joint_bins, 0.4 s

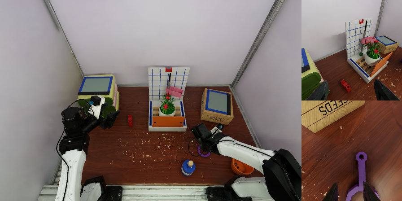R joints 32 77 36 -28 35 71, 264 -251 64, 50 -34 -80, -69 -71 -13, 37. L joints 14 50 43 -9 48 12, 304 248 307, 79 -58 -21, -59 -81 0, 72. Camera -117 54 883, 63 2 -78, 1 -100 -1

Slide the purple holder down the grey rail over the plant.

131 134 127 122 132 128 103 128 128 128 128 128 128 206
